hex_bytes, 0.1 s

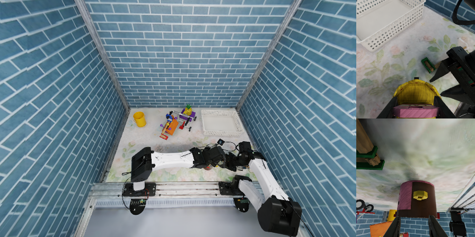R 300 783 282, -55 81 20, -28 5 -96, 38. L 235 686 303, 55 66 50, 69 -2 -73, 48. Camera 864, 1 76 65, 100 -1 0

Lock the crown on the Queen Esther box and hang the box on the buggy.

8028058017F18057F995F7E68028228047F37F89A0
